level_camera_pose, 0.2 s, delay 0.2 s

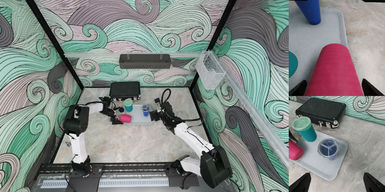R 86 716 466, -34 58 74, 91 0 42, 88. L -169 855 480, 76 64 -4, -4 -3 -100, 92. Camera 898, 1 77 64, 100 -1 0
R521679366466558574591500542088 L458714370576564496496497400092

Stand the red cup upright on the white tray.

R521679366466558574590500543089 L458714370576565496496498400066
